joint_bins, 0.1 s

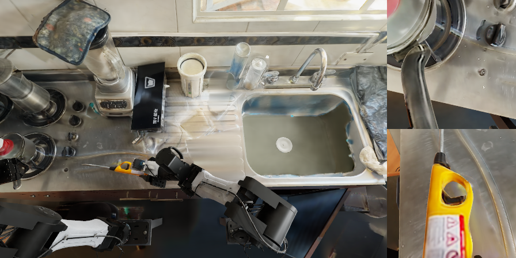R joints 54 103 46 20 -22 -15, 209 162 67, 13 82 -55, 99 -16 -1, 39. L joints 63 100 92 -71 13 47, 196 547 166, 28 5 -96, 26 -97 2, 57. Camera 67 -14 841, 37 -1 -93, -1 -100 0

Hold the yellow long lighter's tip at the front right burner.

134 132 135 124 135 133 0 125 130 130 126 128 134 156
